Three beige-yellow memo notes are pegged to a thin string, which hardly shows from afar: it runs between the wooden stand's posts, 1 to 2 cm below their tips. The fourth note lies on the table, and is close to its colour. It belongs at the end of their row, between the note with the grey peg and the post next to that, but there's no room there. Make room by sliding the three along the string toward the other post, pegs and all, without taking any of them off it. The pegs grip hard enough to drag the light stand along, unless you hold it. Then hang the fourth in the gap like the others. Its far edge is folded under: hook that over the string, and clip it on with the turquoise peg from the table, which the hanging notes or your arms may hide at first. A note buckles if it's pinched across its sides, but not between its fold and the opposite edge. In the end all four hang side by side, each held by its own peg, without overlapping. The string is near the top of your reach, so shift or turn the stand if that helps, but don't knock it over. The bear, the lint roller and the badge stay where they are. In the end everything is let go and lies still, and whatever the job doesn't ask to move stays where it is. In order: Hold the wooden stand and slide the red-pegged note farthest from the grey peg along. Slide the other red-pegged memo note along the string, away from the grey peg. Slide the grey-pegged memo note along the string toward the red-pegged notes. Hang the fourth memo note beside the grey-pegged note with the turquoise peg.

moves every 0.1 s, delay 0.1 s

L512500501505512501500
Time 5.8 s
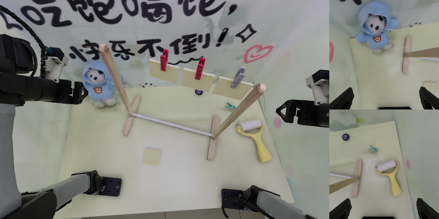C565 R602614298504589545599501490093 L426613317504587548599502489093

L524501501511524501500
L541509487515535502489
L553512475519542501489
L560515473521546501486
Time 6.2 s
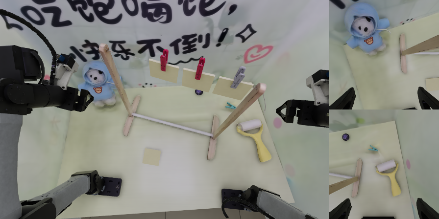C565 R602614298504589545599501490093 L433618313513585551595504469086

L561516478523547501492
L564521490522547500488
L566525497521547500492
L569527502522547499488
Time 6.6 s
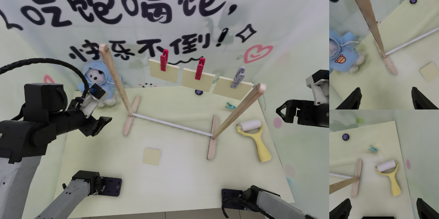C565 R602614298504589545599501490093 L451628303537577552571513431070

L571526504523546498492
L573526507525545498490
L575524510527544497493
L576524514528542496500
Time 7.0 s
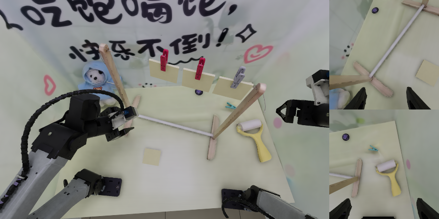C565 R602614298504589545599501490093 L471643302558571539532524408056

L576524517529540495500
L572528516527535495500
L569531514524532494500
L558533510518525495500
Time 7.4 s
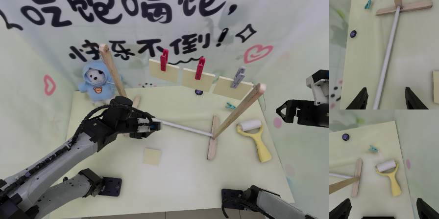C565 R602614298504589545599501490093 L492660304569567525495540408054

L549534508513519495500
L536527506509512495500
L528522506505508496500
L519514504503506496500
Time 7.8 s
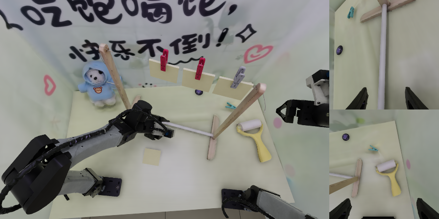C565 R602614298504589545599501490093 L506676306573567517478546414054

L515509503502504497500
L512500502502504497500
L510496501502503496500
L508494501502503497500
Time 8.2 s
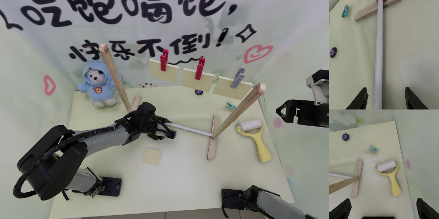C565 R602614298504589545599501490093 L507680306573567516477546414054

L507494500501503497500
L507496499501503497500
L507496499501503498500
L506496499500503498500
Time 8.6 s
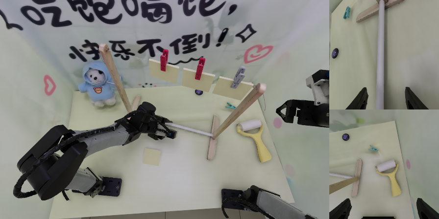C565 R602614298504589545599501490093 L508679307573566517477547415054

L505497499
L503497500
hold
hold
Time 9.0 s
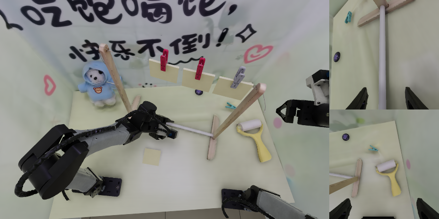C565 R602614298504589545599501490093 L509678307575564515476548416054

hold
hold
L510507504
L520512509
L523518511
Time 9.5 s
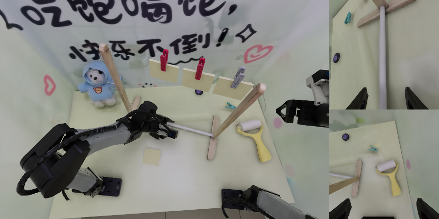C565 R602614298504589545599501490093 L511679307575565514475548416054

L520518513
L513514513502497499493
L510511512503496499493
L507505511503496499484
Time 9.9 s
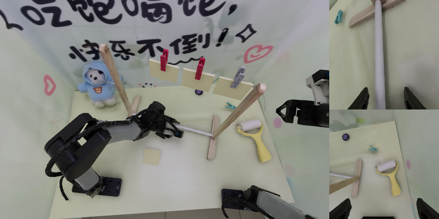C565 R602614298504589545599501490093 L517686309575565511472546416047

L505503509502496499487
L502502507501496500493
L501500506501496500500
L500500506501497500500
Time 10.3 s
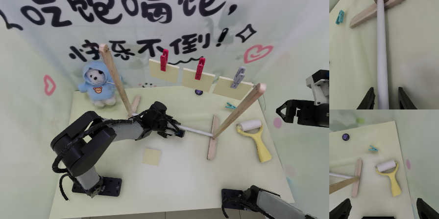C565 R602614298504589545599501490093 L519687310576564512473547416035

L499500505501497500500
L499501505501497500500
L499501504501497500500
L499501503
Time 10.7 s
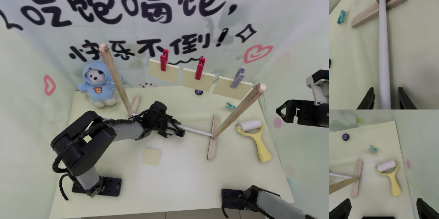C565 R602614298504589545599501490093 L519687311576564513474548416035

L498502501
L498502500
L498502499
L498502498
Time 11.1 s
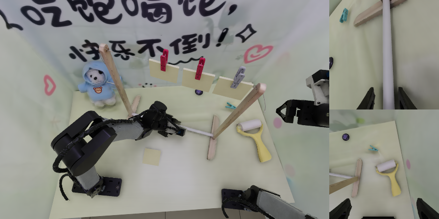C565 R602614298504589545599501490093 L519687312575564515476549416035

L498502498
L498502498
L498502498
L499502498
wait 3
R493494493502498498500 L500500500500500500482
R486489486504495496500 L500500499500500500482
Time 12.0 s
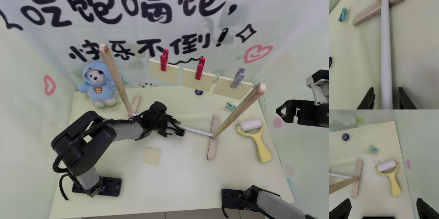C565 R602614298504589545599501490093 L519687311575564515476548416031

R468480471507488493500 L500500499500500500481
R455472457510482490500 L500500500500500500489
R446472449512474491500 L500499500500500500493
R446477447511471492500 L500499500500500500494
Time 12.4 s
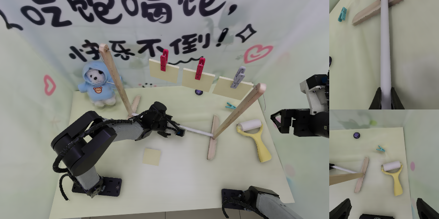C565 R590607290501584554600496505093 L518687311575564515476548416014

R448486451508466493500 L496499498500504500494
R449491455507462494500 L492499497500508500490
R453494462506461494500 L489499495500512500490
R456494466506460495500 L487499492500516500490
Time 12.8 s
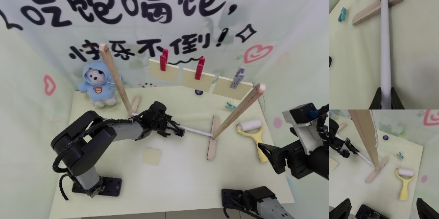C565 R571601273480577561589488545093 L518687311576564514475548416014

R457494476508461493495 L492504489498513502490
R456493484511461492495 L497509486496510504490
R447493497517463489500 L500509487496507504490
R439493510522466487500 L499509489496506504490
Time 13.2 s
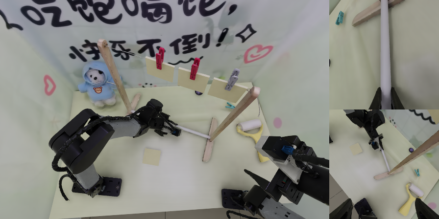C565 R555600262457576549557480580089 L516687311577564509470548418014

R430495521529472484500 L498509488496505504490
R426496528535478483500 L498509488496505504490
R429490527542484484500 L498509488496505504490
R434483526546489486500 L498509488496505504490
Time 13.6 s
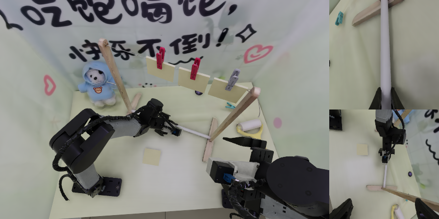C565 R533603264453574549517454587089 L516687311577564508469548418014

R440473525550495488500 L498508489496505503490
R446465525552500491500 L498508490497504503490
R454459532551508494500 L497508491497503503490
R461456538549514496500 L496507492497502503490
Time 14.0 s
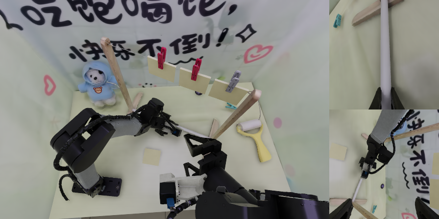C565 R513602268456555571495420559089 L516687311577564506466548419014

R474454545543520499500 L496507493497501503490
R484454547538523500500 L496507493497500502490
R499456552531527502500 L496507494497500502490
R510460556527530502500 L496507494497500502490
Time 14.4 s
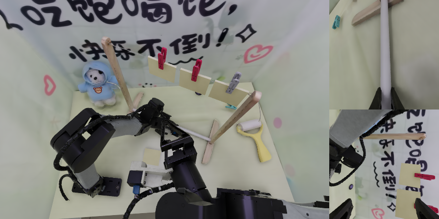C565 R502595280469525592493403524089 L517687310576564505465548419014

R514467554521529502500 L496507494497500502490
R514473549516527502500 L496507494497500502490
R506478540511519503500 L496507494497500502490
R499482533507513504500 L496507494497500502490
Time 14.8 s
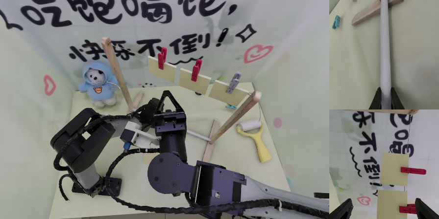C565 R503590297494506600493400506089 L517687310576564505465548419014

R495481522505507506500 L496507494497500502490
R496480515504504507500 L496507494497500502490
R499483508504503506500 L496507494497500502490
R501487505503502505500 L496507494497500502490
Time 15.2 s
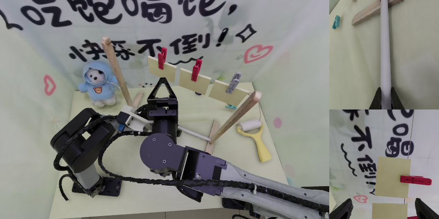C565 R501588304501503600493400503089 L517687310576564505465548419014

R501489503502502505500 L496507494497500502490
R501490502502502505500 L496507494497500502490
R501491502502502505500 L496507494497500502490
R502491502502502504500 L496507494497500502490
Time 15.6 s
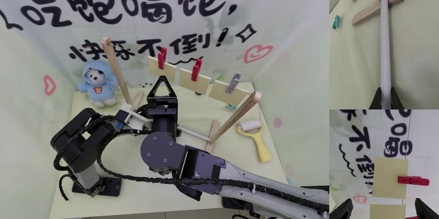C565 R501587305502502600494400502089 L517687310576564505465548419014

R502492502501502504500 L496507494497500502490
R503494502501502503500 L496507494497500502490
R502496501 L496507494497500502490
L496507494497500502490
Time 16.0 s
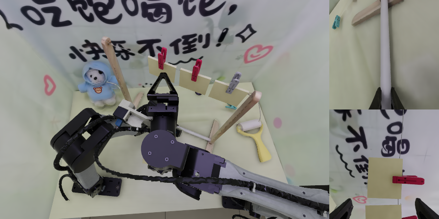C565 R501585305503500600497400500089 L517687310576564505465548419014

L496507494497500502490
L496507494497500502490
L496507494497500502490
L496507494497500502490
R500501510500497500500 L496507494497500502490
R500500520500495500500 L496507494497500502490
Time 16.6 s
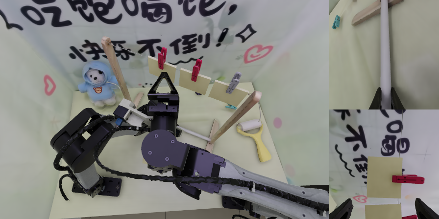C565 R502585306504500600498400500089 L517687310576564505465548419014

R505500527500497500500 L496507494497500502490
R508499528500498500500 L496507494497500502490
R504499519 L496507494497500502490
R500498512500497500500 L496507494497500502490
